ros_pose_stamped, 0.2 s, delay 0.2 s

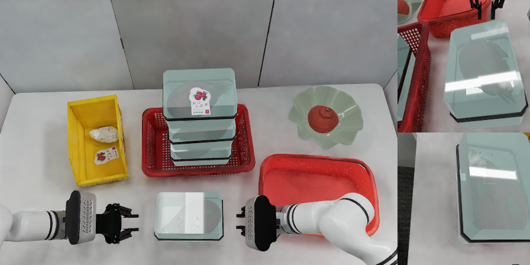R 256 -95 90, 23 45 -86, 97 -5 24, 19. L 256 168 84, 23 -66 -72, -96 -4 -27, 20. Camera -3 3 967, 50 0 -87, 0 -100 -1
right_pose: {position: {x: 0.2560, y: -0.0954, z: 0.0904}, orientation: {x: -0.679, y: -0.687, z: -0.248, w: 0.077}}
right_gripper: {position: 0.0189}
left_pose: {position: {x: 0.2565, y: 0.1680, z: 0.0840}, orientation: {x: 0.634, y: -0.675, z: 0.343, w: 0.154}}
left_gripper: {position: 0.0199}

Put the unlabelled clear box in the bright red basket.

right_pose: {position: {x: 0.2602, y: -0.0823, z: 0.0701}, orientation: {x: -0.679, y: -0.687, z: -0.248, w: 0.076}}
right_gripper: {position: 0.0183}
left_pose: {position: {x: 0.2644, y: 0.1551, z: 0.0686}, orientation: {x: 0.634, y: -0.677, z: 0.335, w: 0.164}}
left_gripper: {position: 0.0200}
